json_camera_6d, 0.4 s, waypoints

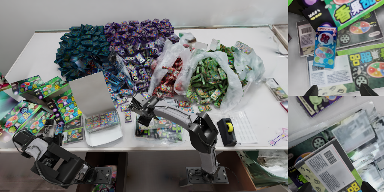R 11 132 908, -8 34 94, 45 -82 34, 68. L -498 233 862, -7 -3 100, 100 -1 7, 56. Camera 917, -3 -56 -83
{"right": {"position": [0.011, 0.132, 0.908], "rotation": [-0.888, -0.450, 0.088, 0.452, -0.824, 0.341], "gripper": 0.068}, "left": {"position": [-0.498, 0.233, 0.862], "rotation": [-0.012, -0.999, -0.035, 0.997, -0.015, 0.073], "gripper": 0.056}}

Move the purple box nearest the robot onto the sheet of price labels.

{"right": {"position": [-0.043, 0.110, 0.919], "rotation": [-0.386, -0.916, 0.107, 0.910, -0.359, 0.210], "gripper": 0.053}, "left": {"position": [-0.526, 0.218, 0.892], "rotation": [0.122, -0.987, -0.101, 0.992, 0.118, 0.043], "gripper": 0.057}}
